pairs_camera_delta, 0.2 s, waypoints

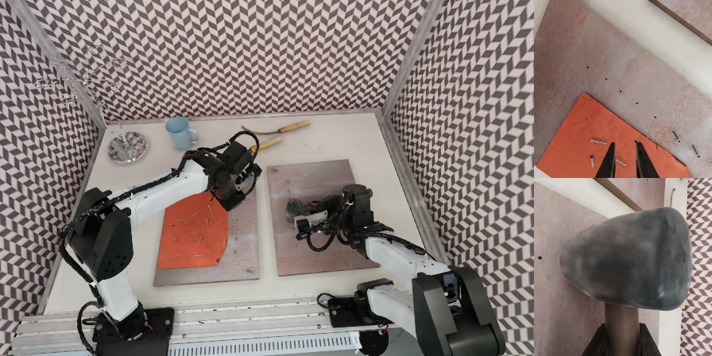R 137 88 850, -53 -17 83, -16 -94 -30, 24. L -107 62 846, 6 33 94, 62 73 -29, 17. Camera 847, -1 -54 -84

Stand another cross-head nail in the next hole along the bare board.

R: position x=+3 y=+17 z=+19 rotation rx=-5.2 ry=+1.7 rz=-0.5 grip=-24 | L: position x=-86 y=+25 z=+15 rotation rx=-18.8 ry=-13.5 rz=+8.7 grip=-1
